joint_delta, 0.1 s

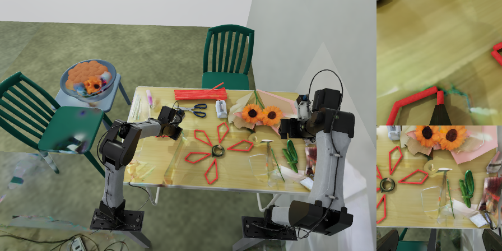R joints -12 77 97 -84 -6 -12, 273 -353 317, 46 1 -89, 1 -100 0, 92. L joints -24 120 73 -11 5 6, 445 99 19, 45 -30 -84, -52 -85 2, 2. Camera -185 1 985, 57 3 -82, 5 -100 -1

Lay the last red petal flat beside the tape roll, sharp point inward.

L465443532470524532498
